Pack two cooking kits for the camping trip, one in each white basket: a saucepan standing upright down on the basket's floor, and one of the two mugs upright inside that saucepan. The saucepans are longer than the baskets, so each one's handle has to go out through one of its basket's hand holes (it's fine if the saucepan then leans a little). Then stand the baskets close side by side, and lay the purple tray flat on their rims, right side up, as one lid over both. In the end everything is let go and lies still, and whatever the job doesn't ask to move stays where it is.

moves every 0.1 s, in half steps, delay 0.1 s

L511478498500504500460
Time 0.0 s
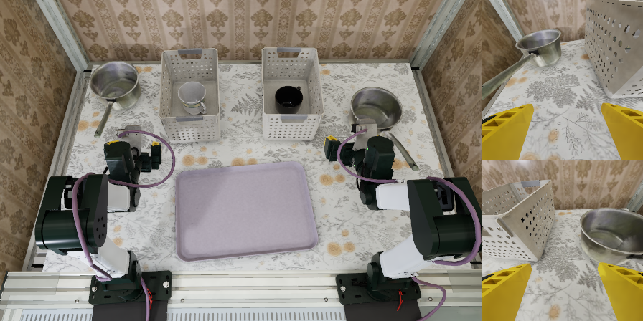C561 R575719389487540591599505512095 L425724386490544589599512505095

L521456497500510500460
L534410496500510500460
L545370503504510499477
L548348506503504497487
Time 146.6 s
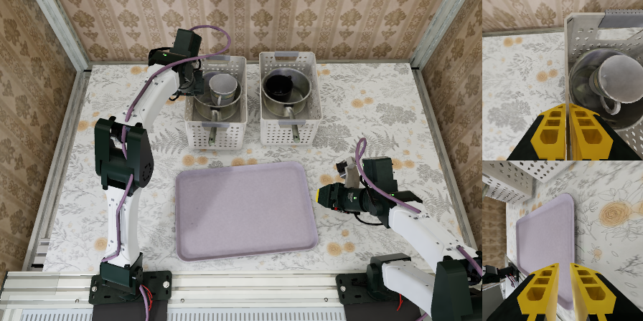C561 R552725344437570534576564508015 L464707422498587549600503500003

L517464528518500490498
L508462527519498491498
L503462527517496493498
L500466521516496494498
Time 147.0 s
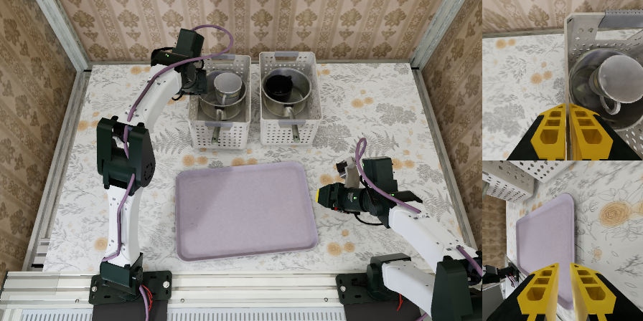C561 R552725344437570534576564508015 L466707424501586552600500498003

L498470515512496495498
L497478508507496496498
L496482501
L497486497
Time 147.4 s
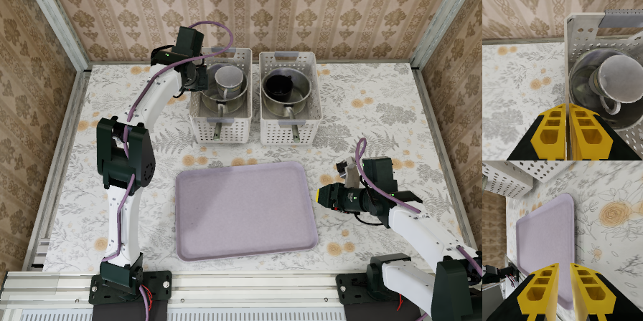C561 R552725344437570534576564508015 L467705426502584555600498499003

L497486497
L497488497
L510490502502500496498
L524494506499500493498
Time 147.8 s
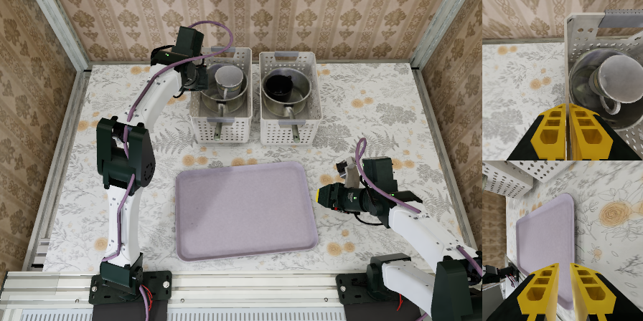C561 R552725344437570534576564508015 L467705426502584555600498500003

L532502506498500491498
L534516505498500491498
L534546499493502495498
L529568493489502499498
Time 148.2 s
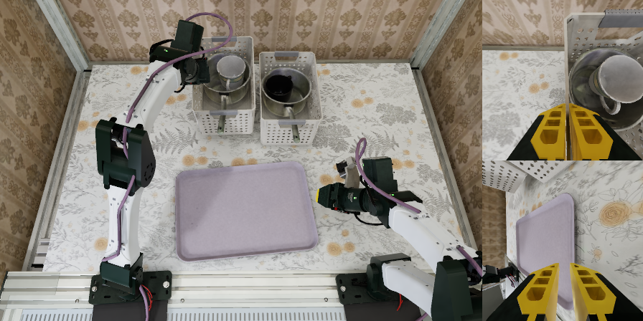C561 R552725344437570534576564508015 L470699428505580559600493501003

L520570493489502502498
L512576495487502503498
L506582498487500503498
L504582499487500503498
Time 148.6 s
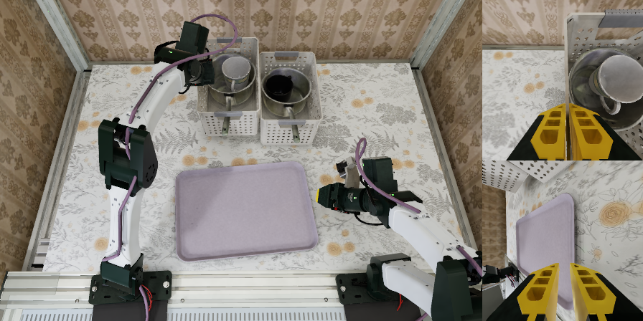C561 R552725344437570534576564508015 L472700427506581559600493500003

L504586499487500503498
L504588499489500502498
L504590499490500504498
L503584497488500505498
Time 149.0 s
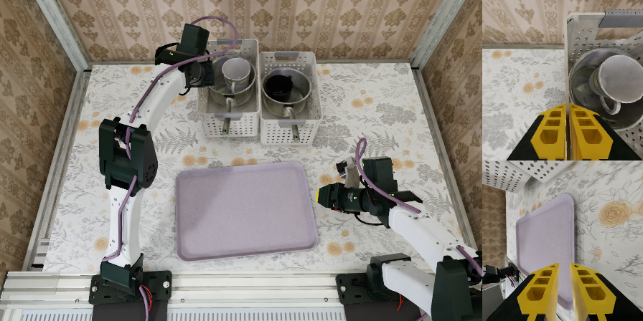C561 R552725344437570534576564508015 L472703428506581559600492500003

L503572497488500505498
L504562499490500504498
L504562499490500504498
L504562499490500504498
L504562499490500504498
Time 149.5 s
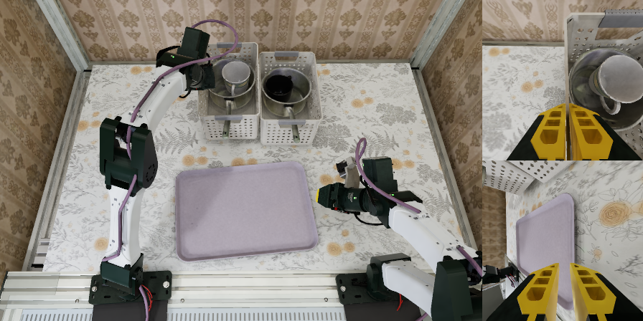C561 R552725344437570534576564508015 L472704428506581558600493500003

L503558497490500504498
L502548493491502502498
L501528492494502502498
L499514493
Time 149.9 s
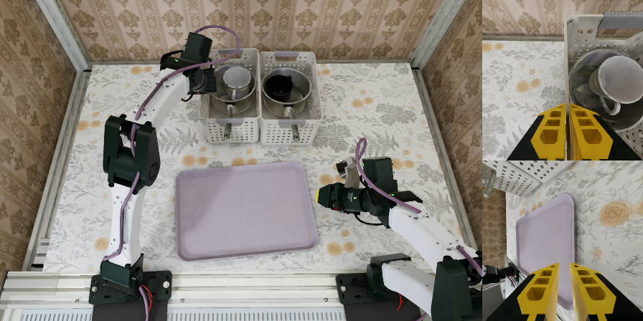C561 R552725344437570534576564508015 L473710428505582556600493501003

L498512491
L498512491
L498510491
L496510490494500502498
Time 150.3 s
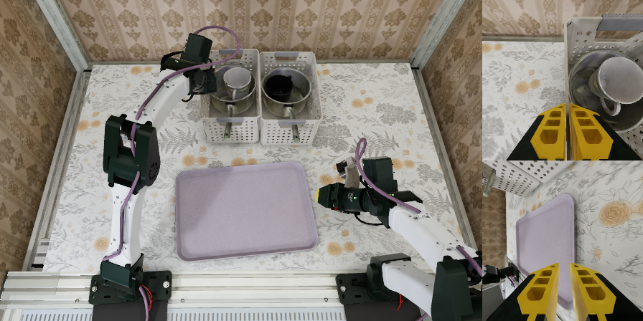C561 R552725344437570534576564508015 L473711429506582557600493501003

L498508489494500502498
L498508489494500502498
L496508490494500502498
L496508490494500502498
L496508490494500502498
L496508490494500502498
L496508490494500502498
L496506490494500502498
L496506490
L496506490
R499508501500500500505 L498506491494500502524
R497514503500500500505 L498506491494500502524
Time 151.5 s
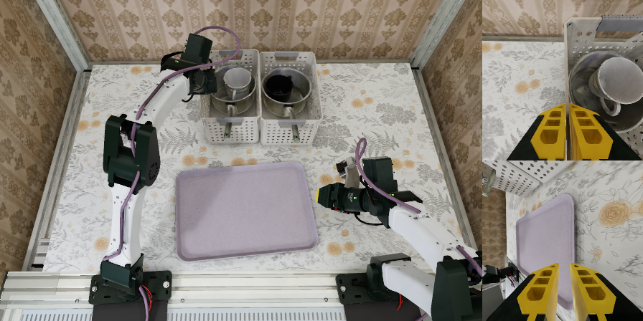C561 R552725344437570534576564508016 L474711428506582557600492500009

R497522503 L493506493496500504516
R494526505 L488506492495500507500
R493526507 L488480495497500505500
R492524509 L489452497
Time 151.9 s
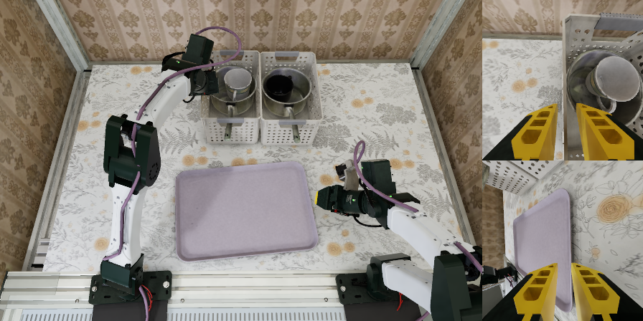C561 R552729343438571533576564506019 L474711427507583555600492500025

R491520511 L492424499503500503500
R491516511 L490418498505500503500
R491512511 L486432491503500503500
R491512511 L480436478503498503500
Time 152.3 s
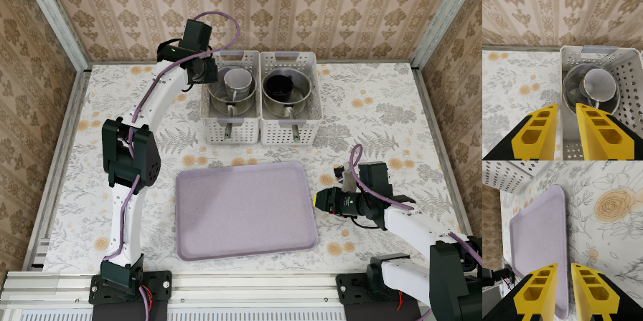C561 R551732344438571533576564506019 L475697429508580560599490500025

R492514509 L475426469505496503500
R491512508 L475432469507496502500
R491510508 L468456461505492503500
R490508506 L460492452501490504500
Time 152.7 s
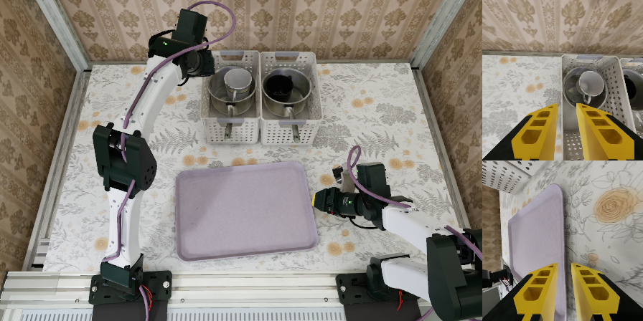C561 R551733345438571534576564506019 L473684424509577563599488500025

R493506507 L441510448495492507500
R491508505 L427500460498496507500
R493508504 L429486477502498506500
R493508504 L415484495502496506500
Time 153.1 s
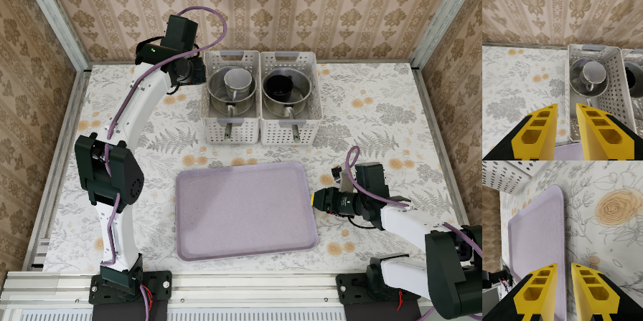C561 R550734345438570534576564507019 L465683414506579561599489504025

R493508504 L412494503501496507500
R491506505 L406508506495496510500
R493506504 L432516504494500508500
R493506504 L431516500492498509500
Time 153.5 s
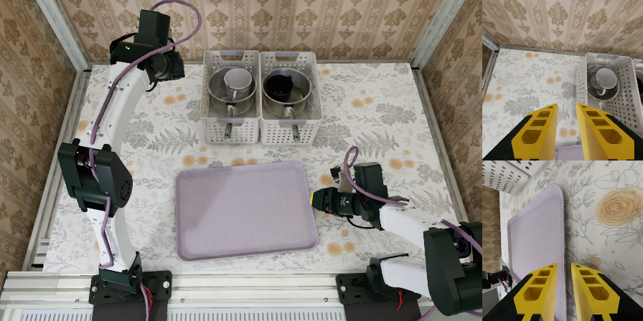C561 R550734345438570534576564507019 L452680416502578562599490509026

R493508504 L428512500492498509500
R491508502 L411510502492494509500
R491506502 L428508503494496508500
R493506504 L428506503494494508500
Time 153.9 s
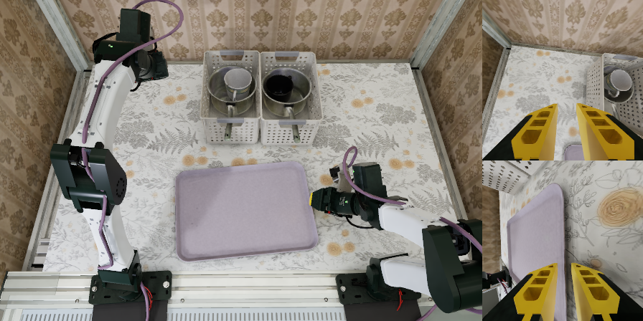C561 R549735346438570534576564507019 L440680415498580560599492515026

R493506504 L433512500493496507500
R493508504 L428514500491496508500
R493506504 L426520501491494508500
R493506504 L439522501490496506500
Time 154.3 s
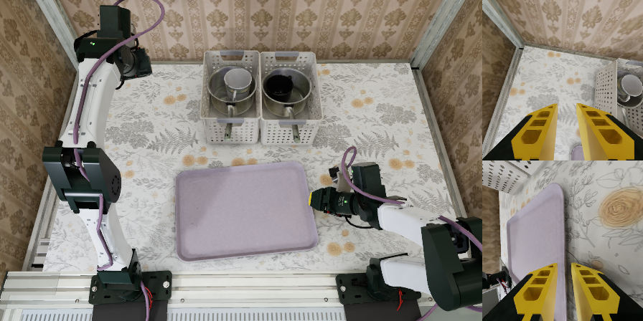C561 R549735346438570534576564507019 L430678415493580560598493520026

R494506502 L453526501490498506500
R493506501 L460528503490500506500
R493506501 L464532505490500506500
R493506501 L467534505488500505500
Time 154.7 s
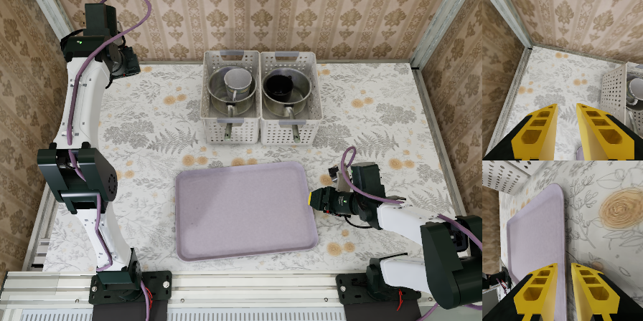C561 R549736346438570534576564507019 L425676414491580559597494523026

R494506502 L468534507490502504500
R497502503 L467534508490502504500
L467538508488500505500
L473538508488502505500
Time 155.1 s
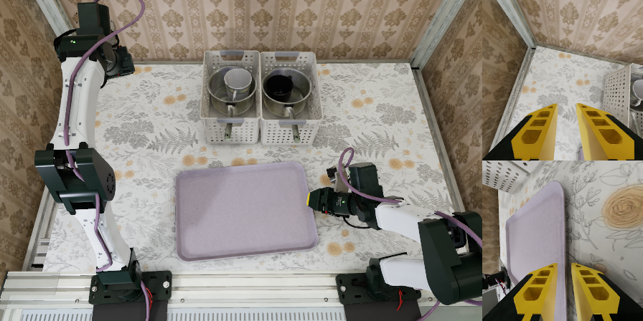C561 R548736346438570534576564507019 L422676413490580559597494525026

L480540510488502505500
L482544510488504505500
L485544510488502505500
L484544512490502504500
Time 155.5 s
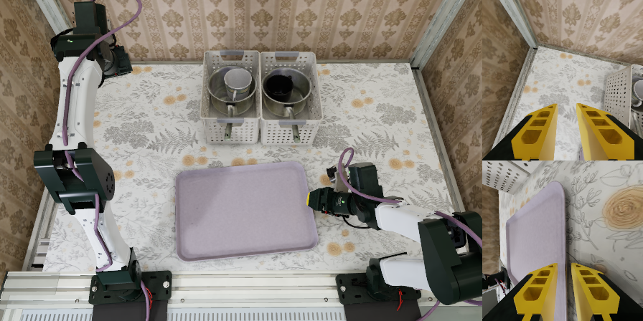C561 R548736346438570534576564507019 L422675413490580559597494525026

L484544512490502504500
L487538509490502504500
L491524505494502502500
L497508503
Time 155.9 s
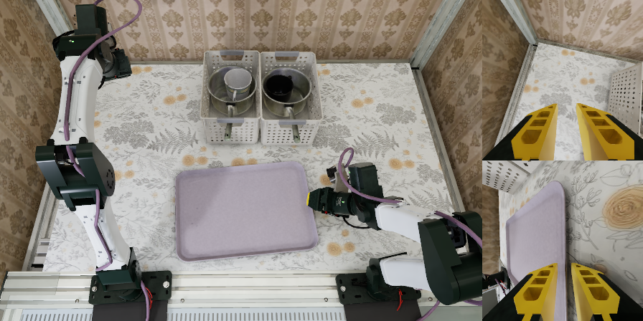C561 R548736346438570534576564507019 L420681414489583555597496524026

hold
hold
hold
hold
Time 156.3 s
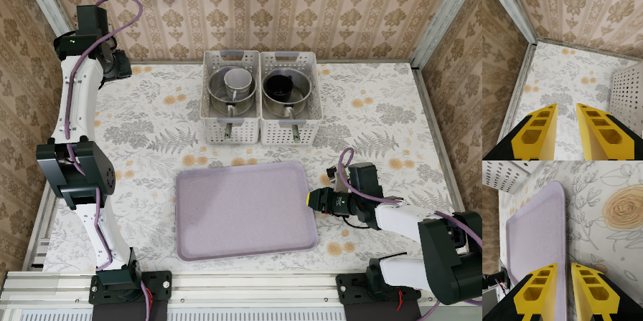C561 R548736346438570534576564507019 L420681414489583555597497524026

hold
R500500500500500500480
R500500500500500500480
R500500500500500500494
hold
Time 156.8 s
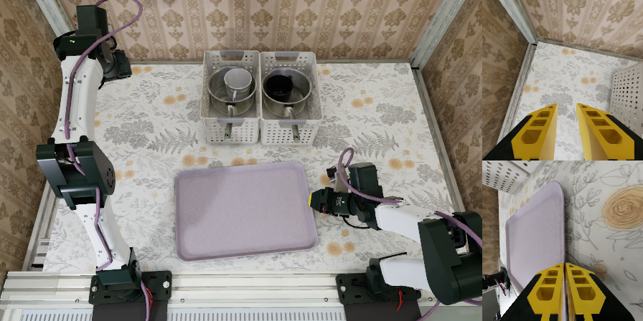C561 R548736346438570534576564507003 L420681414489583555597497524026

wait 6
R500476500
R500454500
R500426497500498500497
R497404497500494500497
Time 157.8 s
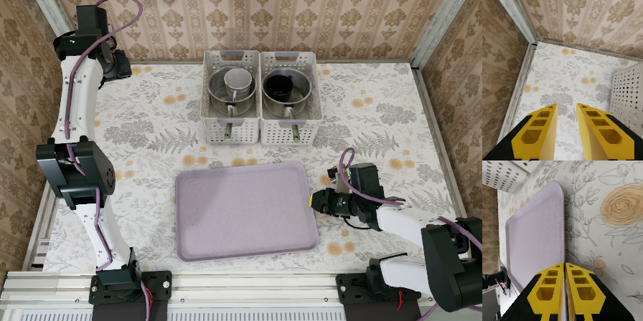C561 R549734345440572534578562506003 L420681414489583555597497524026

R494392487503482503497
R491390468501472504497
R490398447500464506497
R488400436498458510497
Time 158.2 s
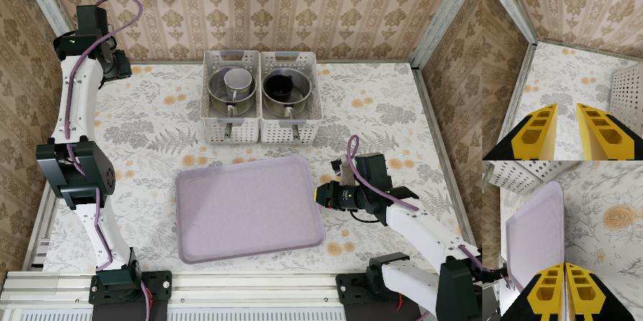C561 R550721343441574531580558512003 L420681414489583555597497524026

R485392444502452511497
R480382456506448513497
R474376480510446515497
R470380497512444516497
